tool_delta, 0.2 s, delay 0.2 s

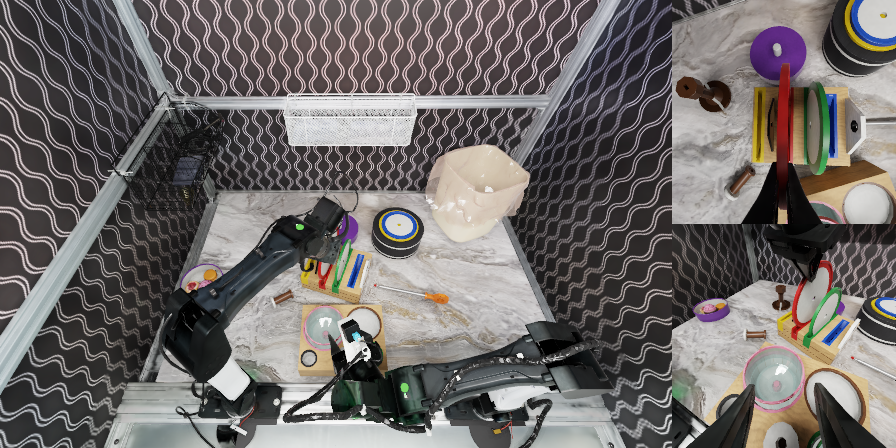R 8 700 241, -41 34 85, 90 1 43, 52. L -40 675 462, 10 87 49, 96 5 -29, 6. Camera 870, -1 77 63, 100 1 0

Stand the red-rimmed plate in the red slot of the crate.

R500500500500500500501 L491500519499500500494
